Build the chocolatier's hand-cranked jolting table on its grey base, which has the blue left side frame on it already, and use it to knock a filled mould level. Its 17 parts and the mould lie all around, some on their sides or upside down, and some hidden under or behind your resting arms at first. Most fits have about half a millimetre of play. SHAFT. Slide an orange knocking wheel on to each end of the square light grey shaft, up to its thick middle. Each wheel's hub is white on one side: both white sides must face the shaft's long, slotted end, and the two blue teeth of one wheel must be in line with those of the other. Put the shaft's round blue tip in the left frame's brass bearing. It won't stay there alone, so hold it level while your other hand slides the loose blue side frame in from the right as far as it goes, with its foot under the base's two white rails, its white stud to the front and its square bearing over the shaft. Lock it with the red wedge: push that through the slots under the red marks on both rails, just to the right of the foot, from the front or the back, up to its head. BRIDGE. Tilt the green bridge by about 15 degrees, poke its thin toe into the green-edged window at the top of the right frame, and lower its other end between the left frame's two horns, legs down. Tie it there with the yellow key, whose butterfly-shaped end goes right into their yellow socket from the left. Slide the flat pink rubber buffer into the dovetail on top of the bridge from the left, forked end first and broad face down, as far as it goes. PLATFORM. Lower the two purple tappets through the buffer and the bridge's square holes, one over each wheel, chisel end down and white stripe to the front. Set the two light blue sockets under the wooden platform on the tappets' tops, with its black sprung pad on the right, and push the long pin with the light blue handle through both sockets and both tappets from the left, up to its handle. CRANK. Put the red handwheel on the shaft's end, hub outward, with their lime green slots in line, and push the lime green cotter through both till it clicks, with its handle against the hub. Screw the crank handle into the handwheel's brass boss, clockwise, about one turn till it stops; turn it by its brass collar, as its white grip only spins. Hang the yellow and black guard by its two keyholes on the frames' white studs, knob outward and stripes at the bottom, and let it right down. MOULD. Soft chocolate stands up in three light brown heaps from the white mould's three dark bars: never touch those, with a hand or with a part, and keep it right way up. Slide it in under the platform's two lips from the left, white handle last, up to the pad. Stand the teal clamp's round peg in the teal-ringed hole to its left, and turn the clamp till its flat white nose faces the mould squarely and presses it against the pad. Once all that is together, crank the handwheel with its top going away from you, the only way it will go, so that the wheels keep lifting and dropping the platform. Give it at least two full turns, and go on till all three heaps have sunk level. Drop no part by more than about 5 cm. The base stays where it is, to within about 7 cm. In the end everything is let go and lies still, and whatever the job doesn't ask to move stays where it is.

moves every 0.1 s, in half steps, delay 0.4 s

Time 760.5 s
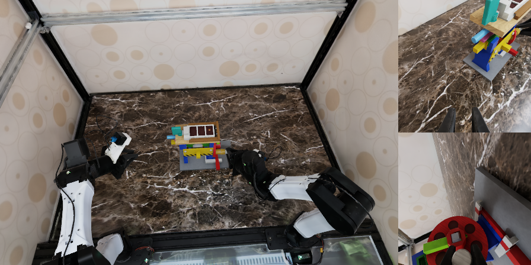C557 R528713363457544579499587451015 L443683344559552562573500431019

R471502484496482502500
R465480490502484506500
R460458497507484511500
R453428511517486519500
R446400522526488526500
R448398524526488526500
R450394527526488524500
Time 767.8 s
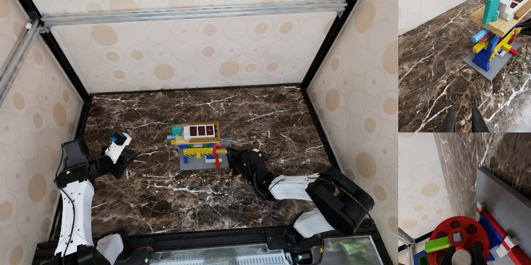C557 R528713363457544579499587451015 L443683344559552562573500431019

R469502482496482502500
R469502482496482502500
R469502482496482502500
R465480490502484506500
R460460497507484511500
R453430509517486519500
R446400520526486526500
R448398524526488526500
R450394527526488524500
R452392529524488524500
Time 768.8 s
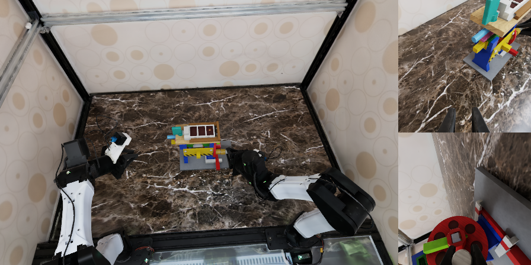C557 R528713363457544579499587451015 L443683344559552562573500431019

R454388531524490524500
R455388535526490524500
R457388537526490524500
R459388539526490524500
R459388541527490522500
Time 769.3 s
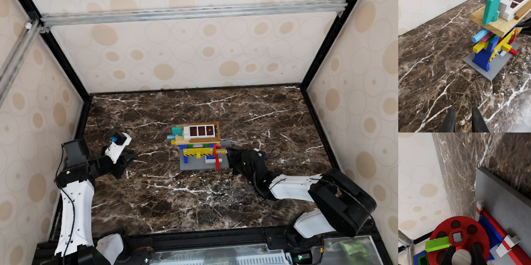C557 R528712363458545579500586450015 L443683344559552562573500431019

R459398537525490520500
R461408535523490518500
R463416536519488517500
R464424534517488515500
R467414544521492516500
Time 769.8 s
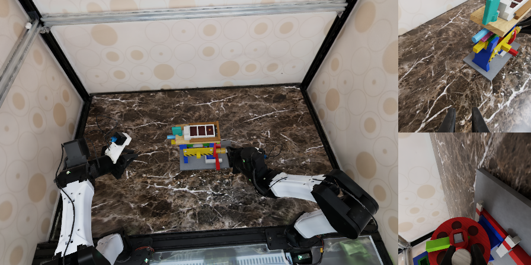C557 R528712364459548577501585448015 L443683344559552562573500431019

R468406554527496518500
R470412556525496516500
R472418554523496516500
R472424556523496516500
R474430558521498514500
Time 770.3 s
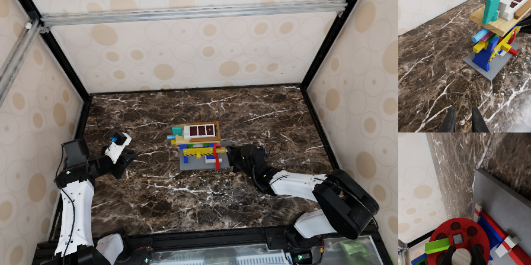C557 R528712365458551575503584445015 L443683344559552562573500431019

R476436558521498514500
R478444559519498511500
R478448559519498511500
R478450559519498509500
R478440561521498512500
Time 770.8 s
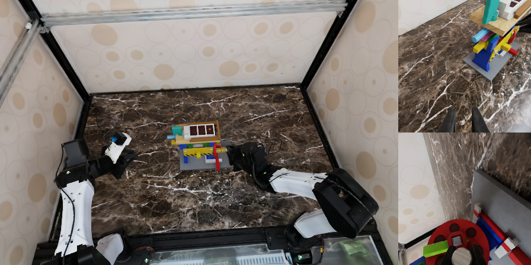C557 R528713366458553573505582443015 L443683344559552562573500431019

R476434560523498514500
R472438560523496514500
R468438560523496514500
R464436558523494516500
R462432553525492516500
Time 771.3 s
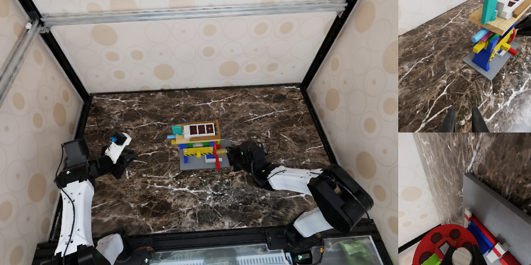C557 R528716366458557570507579440015 L443683344559552562573500431019

R458428551527492518500
R458428551527492518500
R460428551527492518500
R460428551527492518500
R460428549527494518500
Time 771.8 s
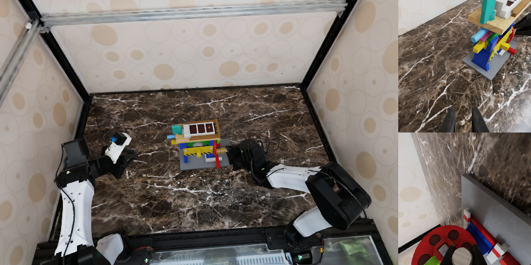C557 R528717367457558569508579439015 L443683344559552562573500431019

R460428549527494518500
R460428549527494518500
R460428549525492518500
R460428549525492518500
R457482509527492520500
R456536469527490520500
R458530469525490520500
R458520473511486515500
R456514471497480508500
R454510469494476506500
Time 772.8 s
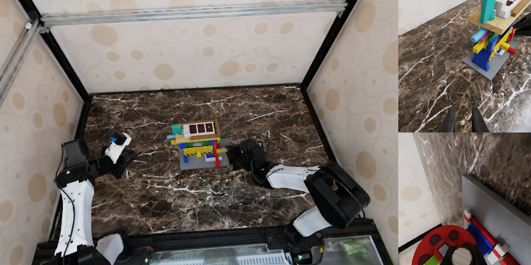C557 R528717368456550575504584446015 L443683344559552562573500431019

R450500468495476508500
R446488468499474512500
R444480470501474512500
R442472474503474514500
R442464476505474514500
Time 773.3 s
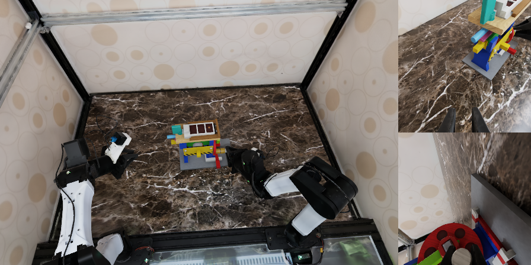C557 R528717367457541581498589454015 L443683344559552562573500431019

R441458478505476516500
R441452480507476517500
R441446482509476519500
R441444484511476519500
R441438486511478519500
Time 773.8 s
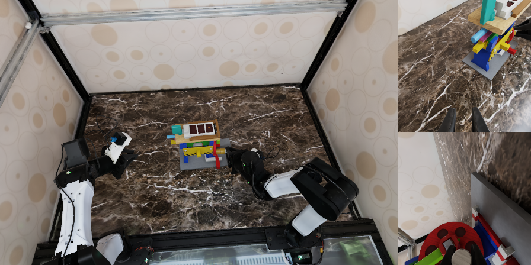C557 R528716366457540581497589454015 L443683344559552562573500431019

R441436488513478521500
R441432490513478521500
R440430492515478521500
R440424494514478523500
R440422496514480523500
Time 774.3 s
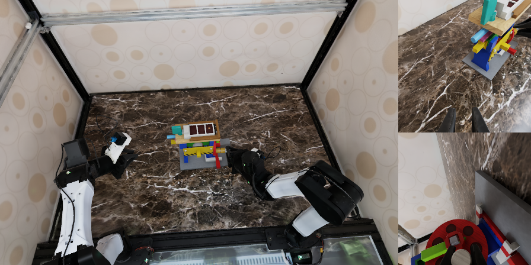C557 R528714366458540582497589455015 L443683344559552562573500431019

R442420496514480523500
R446428494513480521500
R448434492511480519500
R455452489505480512500
R461470483499480508500
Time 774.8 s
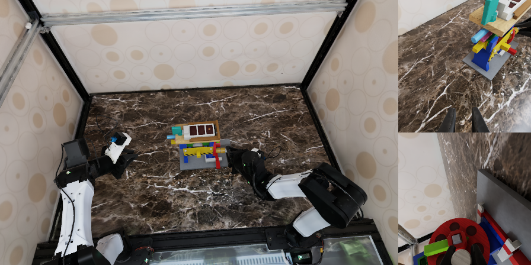C557 R528713365458540581497589454015 L443683344559552562573500431019

R465490478494480502500
R472508474490482497500
R471508478490482499500
R471504480494482500500
R471502482494482502500
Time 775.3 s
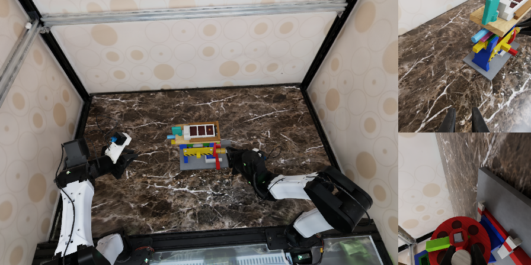C557 R528712364457543580498588452015 L443683344559552562573500431019

R471502482494482502500
R471502482494482502500
R471502482496482502500
R471502482496482502500
R471502482496482502500
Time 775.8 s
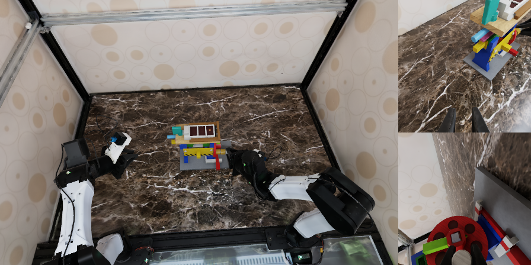C557 R528713363457544579499587451015 L443683344559552562573500431019

R465480490502484506500
R460460497507484511500
R453430509517486519500
R446402520524486526500
R448398524524488526500
R450394527524488524500
R452392529524488524500
R454388531526490524500
R455388535526490524500
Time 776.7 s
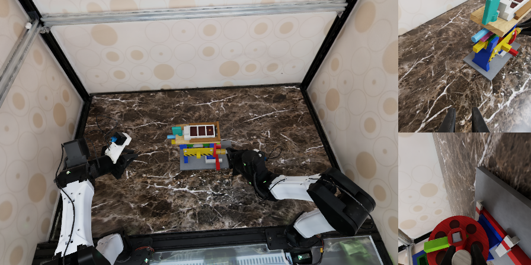C557 R528712363458544579499587451015 L443683344559552562573500431019

R457388537526490524500
R459388539526490524500
R459388541526490524500
R459398539525490522500
R461406537523490520500
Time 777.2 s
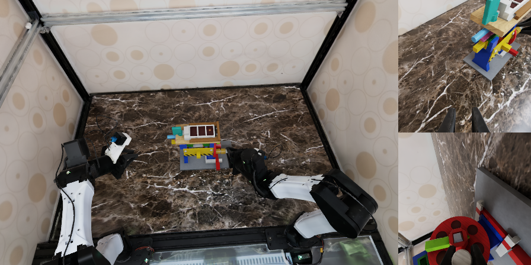C557 R528712363459547578500586449015 L443683344559552562573500431019

R463414536521488517500
R464422534517488515500
R467414544521492516500
R468406554527496518500
R470412556525496516500
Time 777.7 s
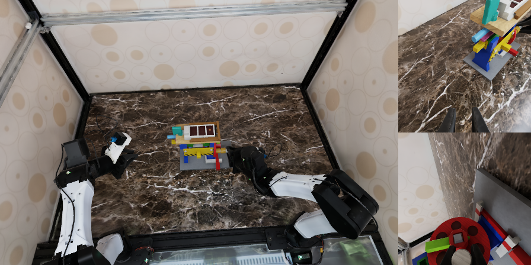C557 R528712364458549576502584446015 L443683344559552562573500431019

R472418556525496516500
R474424556523496514500
R474428558523498514500
R476436558521498512500
R478444561519498511500
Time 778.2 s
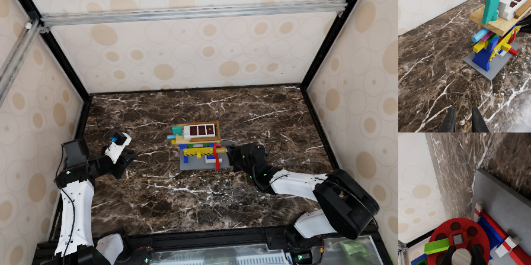C557 R528712365458552574504583444015 L443683344559552562573500431019

R478448559517498511500
R478450559517498509500
R478440561521500512500
R476434560523498514500
R472438560523496514500
